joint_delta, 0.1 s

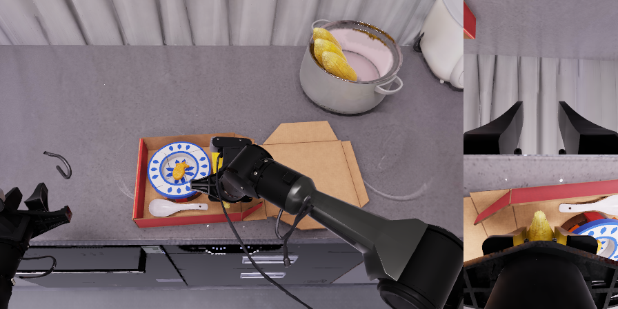R joints 49 103 -80 -4 55 50, 285 0 71, 26 17 -95, -1 99 17, 36. L joints 8 34 -32 4 27 -4, 232 339 203, 91 16 -39, -17 98 0, 37. Camera -8 -2 711, 52 -2 -85, -3 -100 0

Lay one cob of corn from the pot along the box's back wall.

R499513525492457512464 L500500500500500500499
